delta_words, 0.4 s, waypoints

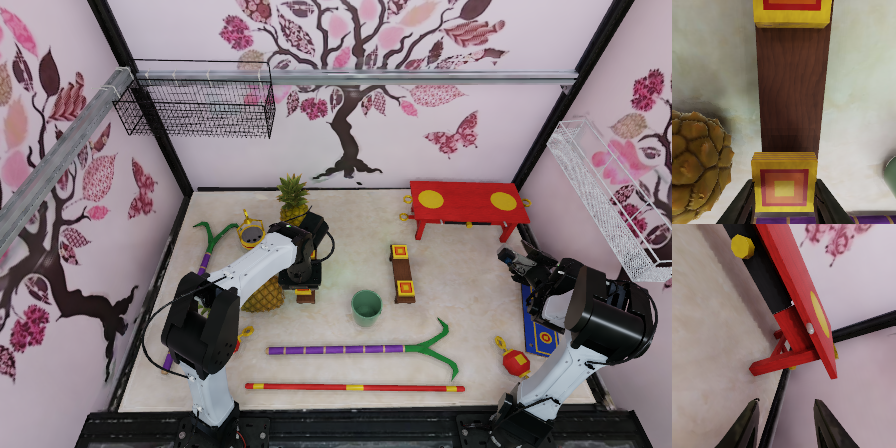R 516 783 552, -6 22 97, 45 -86 23, 41. L -83 796 443, 1 99 13, 100 -1 1, 41. Camera 880, 0 77 63, 100 0 0

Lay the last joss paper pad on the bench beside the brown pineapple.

R right 37 up 18 away 12 tipaway 13 ccw 4 tipright 22 close 1 L right 2 up 8 away 2 tipaway 2 close 5
